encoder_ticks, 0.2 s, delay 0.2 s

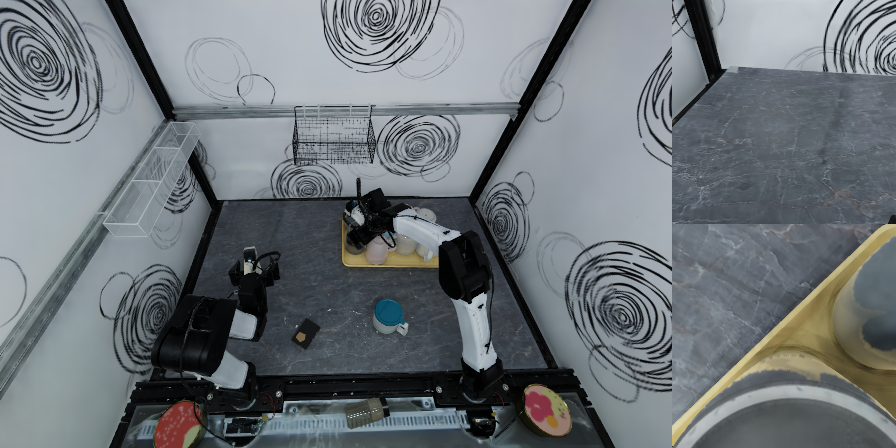R joints 26 127 104 -37 -11 -13, 478 -30 89, 36 38 -85, 69 -73 -4, 95. L joints -8 88 11 65 -22 0, 356 317 120, 96 23 -19, 22 -97 -6, 94. Camera -131 69 875, 65 -2 -76, -3 -100 0
2345,3497,3236,1628,1928,1897,95,1953,3044,2173,2785,1801,2046,94

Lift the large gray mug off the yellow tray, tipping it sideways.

2347,3513,3255,1638,1940,1913,95,1953,3044,2173,2785,1801,2046,94
